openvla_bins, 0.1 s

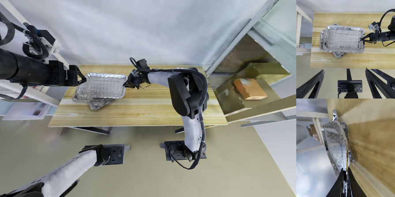R -163 -93 583, -88 23 42, 48 45 76, 8. L -285 -69 301, -4 -4 100, 100 -1 4, 92. Camera 567, 3 -47 -88

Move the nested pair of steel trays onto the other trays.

123 127 129 127 128 126 0 128 128 128 128 128 128 255
